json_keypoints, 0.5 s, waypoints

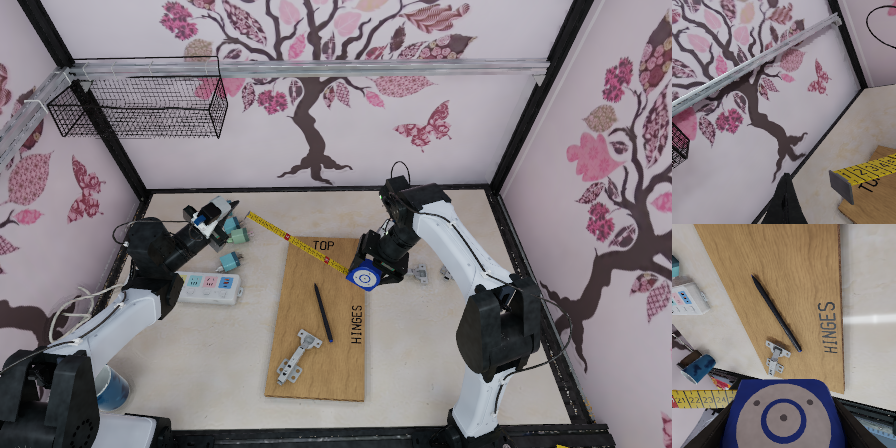R 313 -117 184, -9 50 -86, -32 -84 -45, 64. L 415 160 303, 76 -65 6, -54 -67 -51, 0. Camera -118 -52 883, 63 0 -77, -2 -100 -1
{"right": {"points": [323.1, -177.0, 287.2, 325.9, -82.2, 202.5, 299.3, -152.3, 164.7]}, "left": {"points": [324.3, 238.3, 295.9, 410.0, 153.7, 297.9, 420.7, 167.2, 308.1]}}

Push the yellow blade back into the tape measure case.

{"right": {"points": [323.3, -176.8, 287.3, 319.4, -99.2, 193.3, 305.8, -135.3, 174.0]}, "left": {"points": [310.1, 217.7, 289.6, 395.7, 133.2, 295.9, 406.1, 146.9, 306.2]}}
